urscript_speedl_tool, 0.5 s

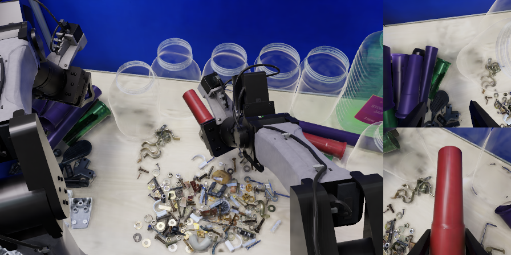R 41 718 444, -39 78 49, 85 10 51, 40. L -230 657 497, 23 90 37, 95 -11 -30, 56. Camera 811, 0 85 53, 100 0 0

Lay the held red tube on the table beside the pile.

speedl(in_tool([-0.006, -0.039, -0.046, 0.10, 0.13, 0.26]), a=5) # right
rq_move(255) # right
speedl(in_tool([-0.030, 0.105, -0.011, -0.37, 0.16, -0.31]), a=5) # left
rq_move(99) # left
